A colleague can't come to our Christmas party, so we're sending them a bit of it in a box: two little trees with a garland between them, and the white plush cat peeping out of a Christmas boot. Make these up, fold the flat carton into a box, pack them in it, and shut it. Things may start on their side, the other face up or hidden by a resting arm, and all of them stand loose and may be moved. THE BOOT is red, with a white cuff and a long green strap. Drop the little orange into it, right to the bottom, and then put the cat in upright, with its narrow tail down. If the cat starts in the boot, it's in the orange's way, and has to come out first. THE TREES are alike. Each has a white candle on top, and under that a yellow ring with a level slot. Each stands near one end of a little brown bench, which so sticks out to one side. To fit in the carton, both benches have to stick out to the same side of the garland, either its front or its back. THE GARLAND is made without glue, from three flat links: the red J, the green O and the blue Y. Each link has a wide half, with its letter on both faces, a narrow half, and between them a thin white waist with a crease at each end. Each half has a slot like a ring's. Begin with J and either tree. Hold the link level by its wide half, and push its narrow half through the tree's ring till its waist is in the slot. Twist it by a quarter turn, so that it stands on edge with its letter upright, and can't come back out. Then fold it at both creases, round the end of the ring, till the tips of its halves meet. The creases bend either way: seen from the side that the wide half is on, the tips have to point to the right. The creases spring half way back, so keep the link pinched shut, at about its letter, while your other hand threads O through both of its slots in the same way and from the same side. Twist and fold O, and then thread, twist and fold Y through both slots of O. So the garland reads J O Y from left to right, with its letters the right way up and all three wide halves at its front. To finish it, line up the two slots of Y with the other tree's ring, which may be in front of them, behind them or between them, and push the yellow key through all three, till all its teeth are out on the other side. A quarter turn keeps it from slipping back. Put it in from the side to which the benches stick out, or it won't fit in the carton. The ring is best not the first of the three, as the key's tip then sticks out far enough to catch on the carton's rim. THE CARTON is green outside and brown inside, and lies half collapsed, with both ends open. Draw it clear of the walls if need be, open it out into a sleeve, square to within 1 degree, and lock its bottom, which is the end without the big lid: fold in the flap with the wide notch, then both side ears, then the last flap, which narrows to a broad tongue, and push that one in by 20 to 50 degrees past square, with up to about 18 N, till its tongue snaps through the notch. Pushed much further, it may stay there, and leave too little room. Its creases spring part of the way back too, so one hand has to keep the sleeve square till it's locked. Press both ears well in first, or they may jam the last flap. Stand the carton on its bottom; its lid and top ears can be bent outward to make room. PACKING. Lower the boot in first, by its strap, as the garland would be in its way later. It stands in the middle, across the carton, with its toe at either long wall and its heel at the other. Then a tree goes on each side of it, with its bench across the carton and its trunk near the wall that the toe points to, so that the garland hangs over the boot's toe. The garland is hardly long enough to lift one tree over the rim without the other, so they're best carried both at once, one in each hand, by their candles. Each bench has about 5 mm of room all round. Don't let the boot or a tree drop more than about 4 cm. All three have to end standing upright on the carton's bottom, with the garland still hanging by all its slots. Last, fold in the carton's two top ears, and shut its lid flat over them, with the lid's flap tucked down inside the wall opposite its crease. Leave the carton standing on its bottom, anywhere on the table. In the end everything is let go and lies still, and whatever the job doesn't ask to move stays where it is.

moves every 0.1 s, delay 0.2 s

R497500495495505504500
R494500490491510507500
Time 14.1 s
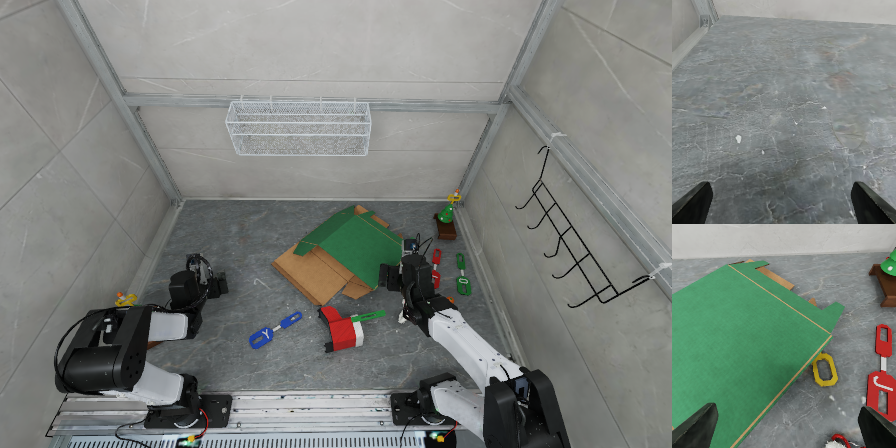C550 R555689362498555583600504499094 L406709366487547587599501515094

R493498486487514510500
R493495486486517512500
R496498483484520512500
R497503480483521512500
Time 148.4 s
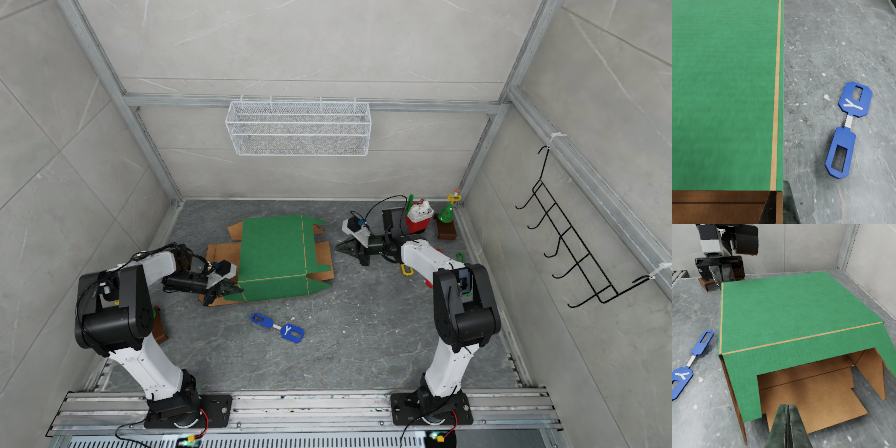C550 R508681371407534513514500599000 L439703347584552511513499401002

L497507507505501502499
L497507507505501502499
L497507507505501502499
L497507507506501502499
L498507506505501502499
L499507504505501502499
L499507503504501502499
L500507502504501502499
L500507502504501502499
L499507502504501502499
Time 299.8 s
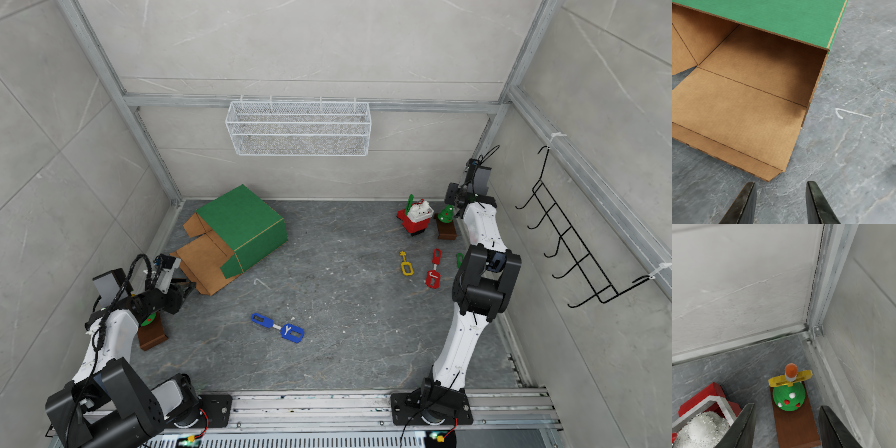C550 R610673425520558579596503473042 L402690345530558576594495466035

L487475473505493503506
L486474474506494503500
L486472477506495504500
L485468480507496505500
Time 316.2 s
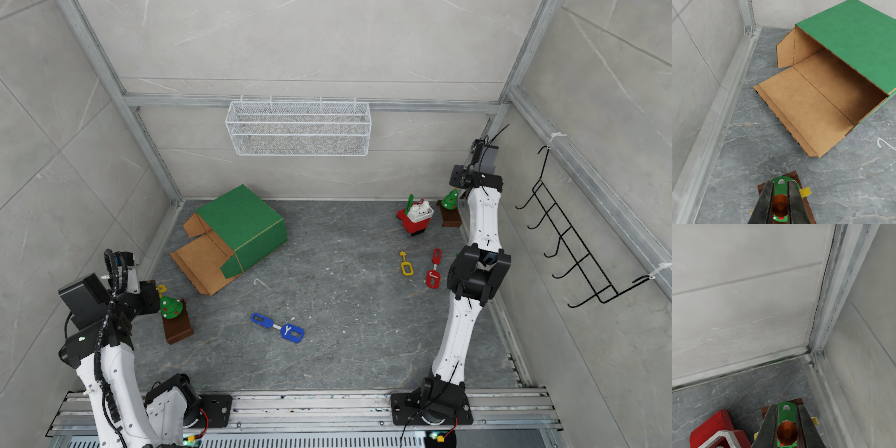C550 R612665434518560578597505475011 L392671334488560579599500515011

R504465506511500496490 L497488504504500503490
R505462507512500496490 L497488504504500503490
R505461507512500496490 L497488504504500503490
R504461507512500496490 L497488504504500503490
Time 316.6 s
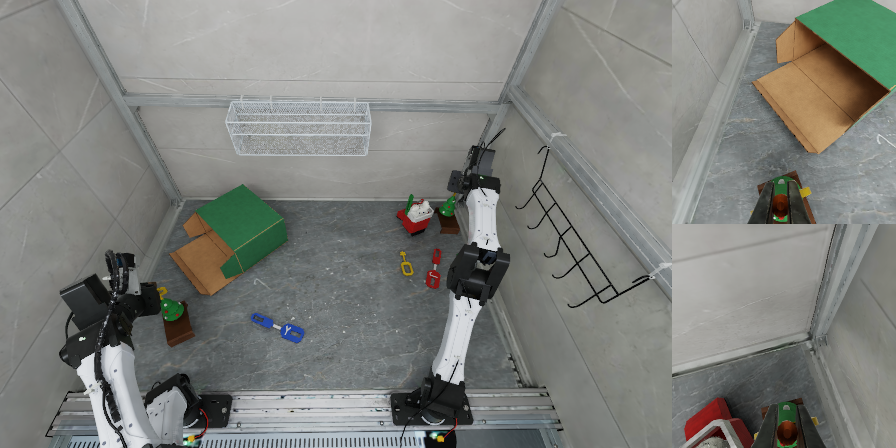C550 R612668433517562576597505475011 L392671334488560579599500516011

R504461506512500496490 L497488504504500503490
R503460504512500496490 L497488504504500503490
R502459500512500496490 L497488504504500503490
R499457495512499496490 L497488504504500503490
R497445489513499495490 L497489504504500502490
R495427485517498494490 L498490503503500502490
R494413483521497493490 L499492502503500501490
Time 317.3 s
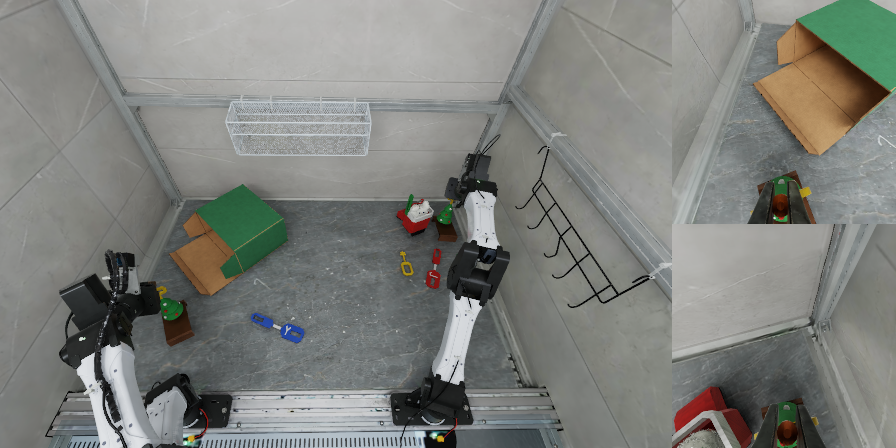C550 R611680430515570570596505474011 L392670335487559580599501516011

R492416478521497493490 L500494502
R490425475520496493490 L499494501
R489435474519496493490 L500495501
R489442472518496493490 L500495501
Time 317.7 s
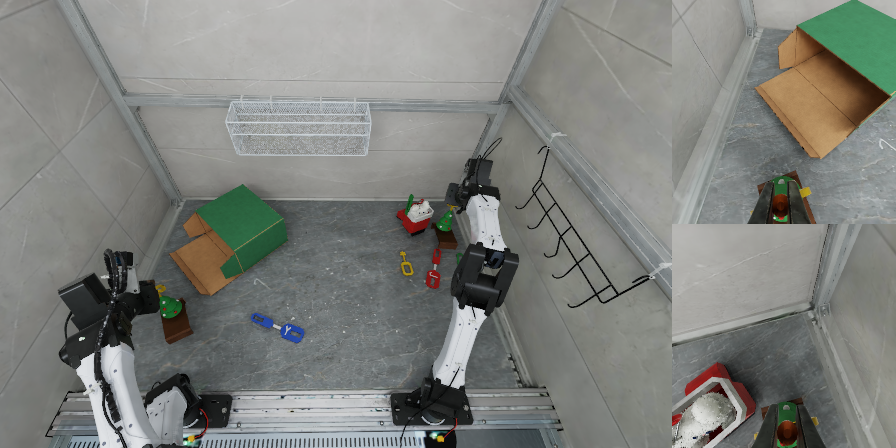C550 R608674420515569571597505475011 L392669335487558580599501516011

R489446472518495493490 L501495501
R489448472518495493490 L501495501
R489449474519495493490 L501495501
R490451478519496493490 L501495501
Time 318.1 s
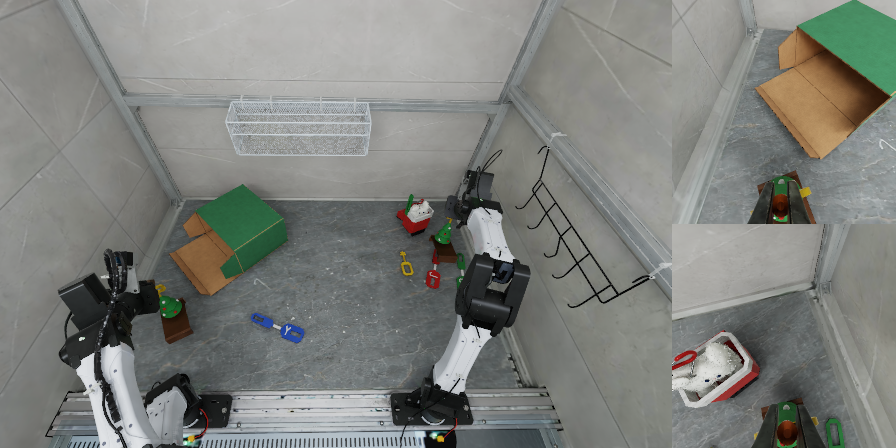C550 R603677406513571570597505477011 L392669335487558580599501516011

R491453482519496493490 L501495501
R493455487518496494490 L501495501
R496454493518496494490 L501495501
R498452501518497494490 L500495501
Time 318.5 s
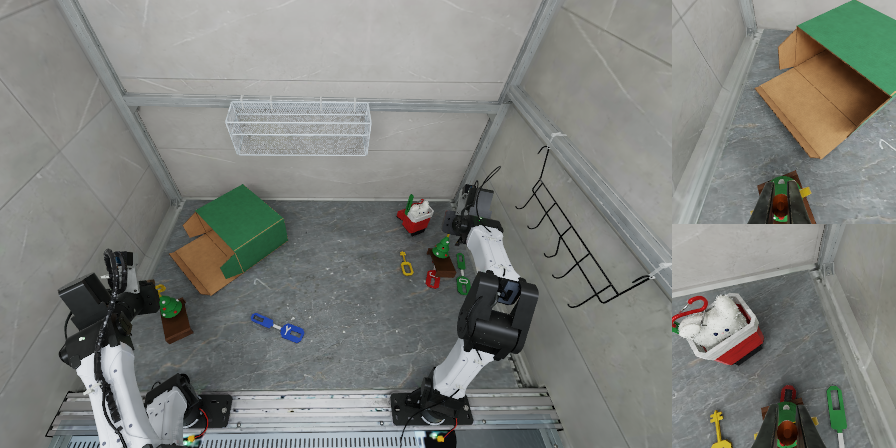C550 R599679394512570570598505479011 L392669335486558580599501516011

R500450508518497494490 L500495501
R502449511518497494490 L500496501
R503450512517497494490 L501497501
R502450511517498494490 L501497501
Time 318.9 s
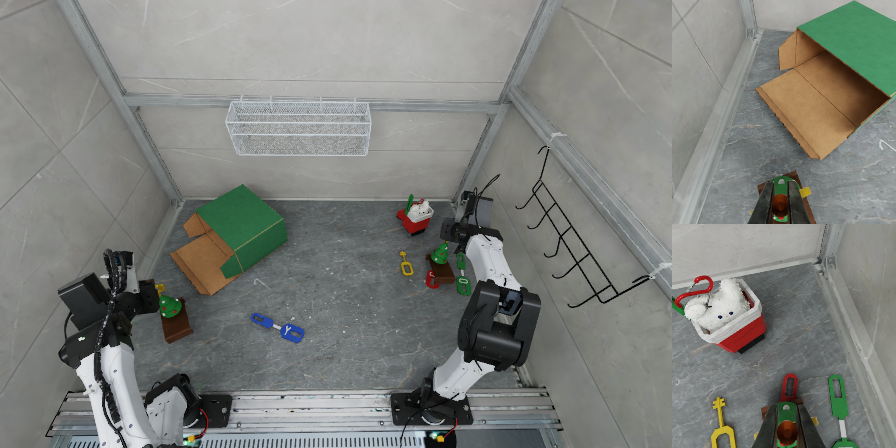C550 R598679392511569571598505480011 L391669335486558581599502516011

R502451511516498494490 L501497501
R502451511516498494490 L501497501
R503450510516498494490 L501497501
R503450510516498494490 L501497501
R503451510516498494490 L501497501
R503450510516498494490 L501497501
R503450510516498494490 L501498501
R503450510516498494490 L501498501
R503450510516498494490
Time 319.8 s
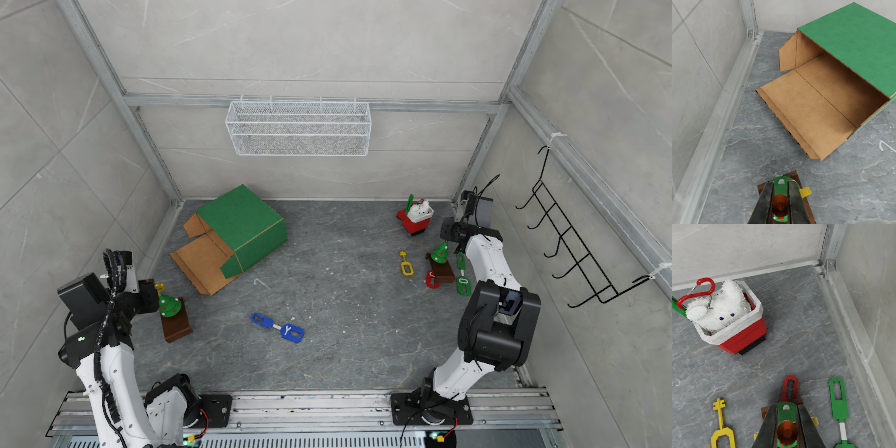C550 R598679392511569571598504480011 L391668335486557581599502516011

R503450510516498494490
R502453511516498495490
R502463511513499496490
R502476510509499497490
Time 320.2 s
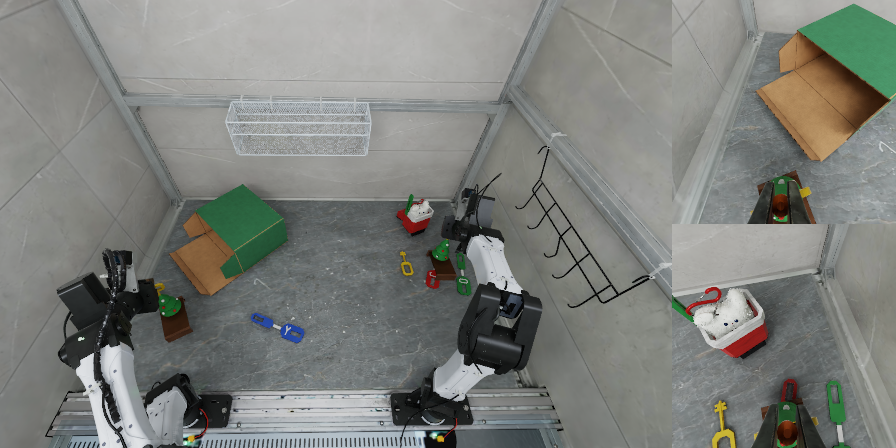C550 R598673392512564576598503482011 L391668335486557581599502516011

R502487508505499499490
R502489507504500499490
R501489507504500499490
R502490507504500499490
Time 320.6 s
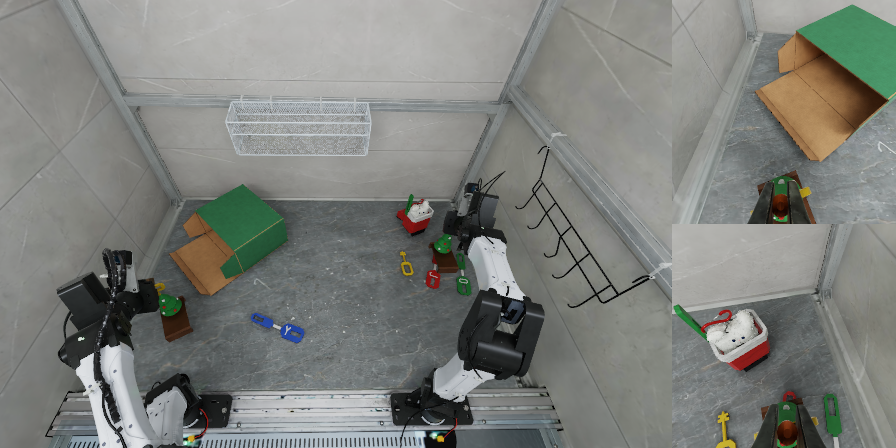C550 R598670393512561579598503482011 L392668335487557581599501515011

R503490506504500499490
R503489506504500499490
R502489507504500499490
R502489507504500499490
R502489507504500499490
R484477512509496498490 L517488511504502502490
R465464517514493497490 L533475522508503503490
R453466517513491497490 L542474525509503502490
R449472514511490498490 L535478521507497500490
R462483509507493499490 L518488516504491499490
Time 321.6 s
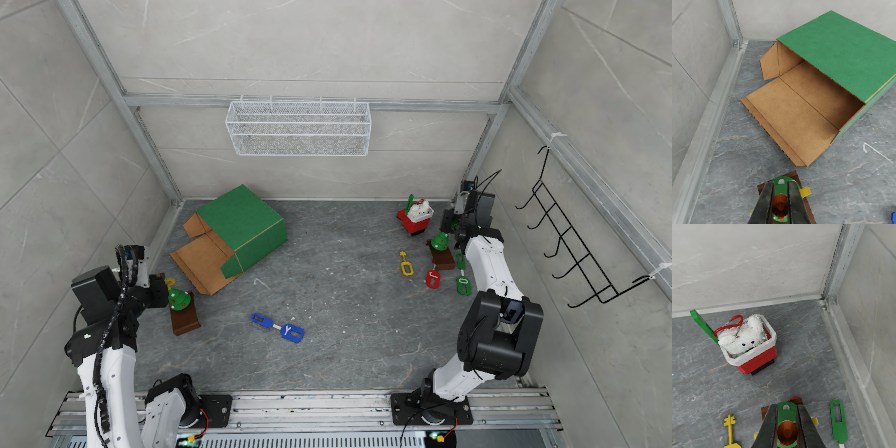C550 R590666396508556583599502490011 L404663341496553585600502503011

R467494507504495500490 L514494515502489499490
R465498506503495501490 L516494517502489500490
R467499505503496501490 L516495517501491500490
R463500506502495501490 L518494519502491500490
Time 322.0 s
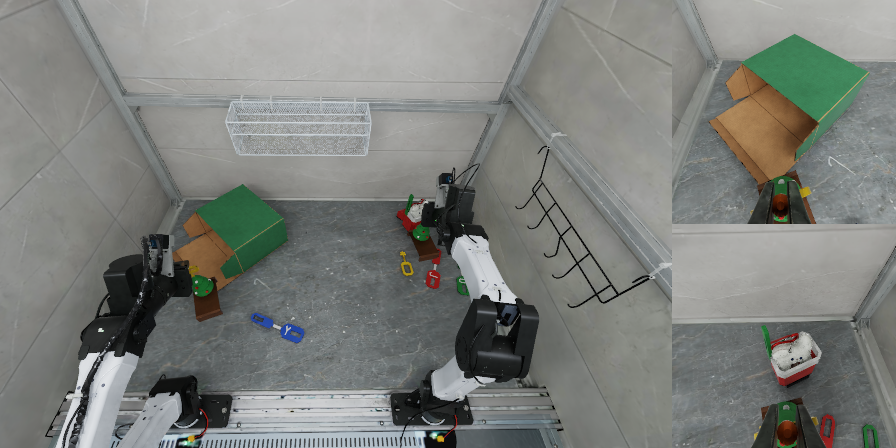C550 R576662398500552585600501500011 L416660345499550586600500501011

R462502506502495501490 L518494520503491500490
R467502506502496501490 L515493518504491501490
R465502507502496501490 L520493519504492500490
R464504508501496501490 L521494520504492500490
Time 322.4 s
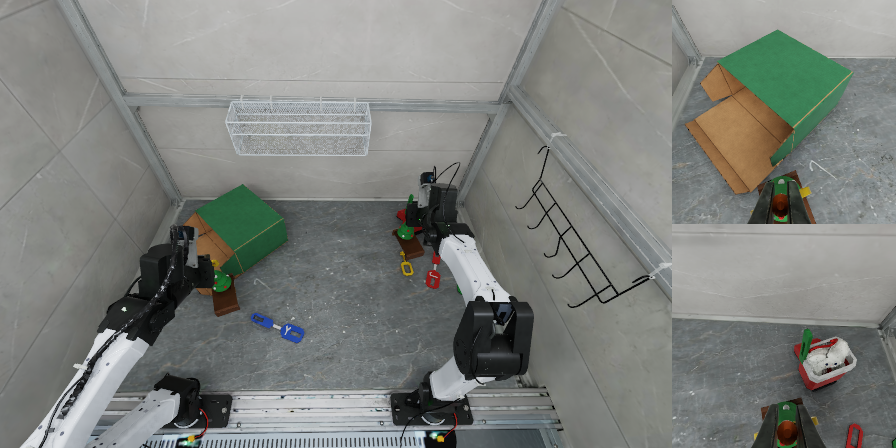C550 R562662398490551585599502510011 L427662351501553585600499499011

R467505509501497501490 L519495519504493501490
R464506511501496501490 L521497519504493501490
R463505513501496501490 L522498520504493501490
R466503513502497500490 L521498519504494501490
